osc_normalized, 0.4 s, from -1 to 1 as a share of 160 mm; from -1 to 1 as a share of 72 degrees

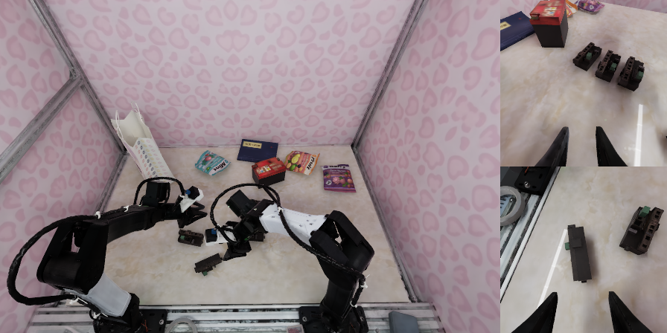R 194 28 80, -21 59 -78, 96 29 -4, 57. L 338 118 85, 30 -79 -54, -93 -38 3, 31. Camera -121 -61 880, 65 0 -76, -1 -100 -1

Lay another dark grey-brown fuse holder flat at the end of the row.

[-0.090, 0.193, -0.053, 0.005, -0.001, 0.069, -0.26, 0.001, 0.000, -0.001, -0.001, 0.000, 0.001, 0.31]
